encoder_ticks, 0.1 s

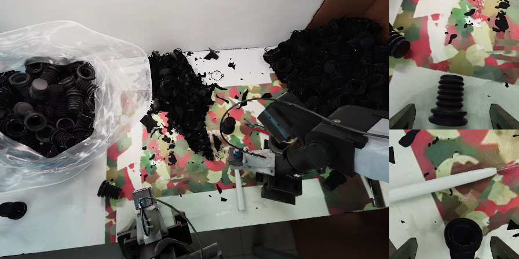R joints 31 97 57 -49 -6 -42, 234 -147 31, -4 11 -99, 96 -28 -7, 80. L joints -74 92 40 -35 -39 -84, 169 110 26, 61 14 -78, 20 -98 -1, 80. Camera 148 48 541, 39 -7 -92, -9 -100 4
2402,3152,2699,1492,1975,1565,80,1211,3097,2508,1651,1606,1092,80

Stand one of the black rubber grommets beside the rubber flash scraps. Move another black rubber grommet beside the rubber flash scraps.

2458,3241,2809,1391,2099,1635,80,1143,3186,2490,1665,1422,964,80
